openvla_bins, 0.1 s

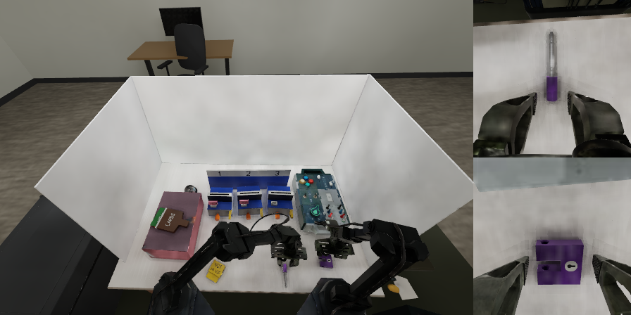R 410 442 905, 4 66 75, 99 6 -10, 66. L 217 475 885, 1 83 56, -100 -4 8, 37. Camera 1010, -3 -69 -72

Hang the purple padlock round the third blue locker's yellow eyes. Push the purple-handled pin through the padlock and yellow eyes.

128 129 129 128 128 128 255 128 130 129 128 128 128 137
